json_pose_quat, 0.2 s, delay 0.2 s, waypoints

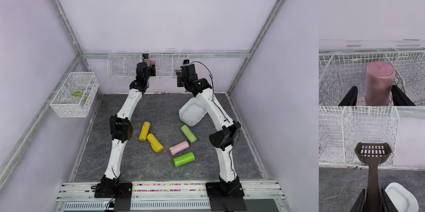R 553 -98 344, 87 0 -49, 2 -100 5, 19. L 677 113 364, 98 -20 -2, -20 -98 8, 51. Camera -118 58 896, 63 -1 -78, -1 -100 0
{"right": {"position": [0.553, -0.098, 0.344], "rotation": [0.016, 0.862, 0.023, 0.506], "gripper": 0.019}, "left": {"position": [0.677, 0.113, 0.364], "rotation": [0.100, 0.714, -0.044, 0.692], "gripper": 0.051}}

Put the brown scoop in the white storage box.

{"right": {"position": [0.511, -0.095, 0.402], "rotation": [-0.001, 0.825, 0.010, 0.565], "gripper": 0.000}, "left": {"position": [0.641, 0.120, 0.417], "rotation": [0.102, 0.700, -0.043, 0.706]}}
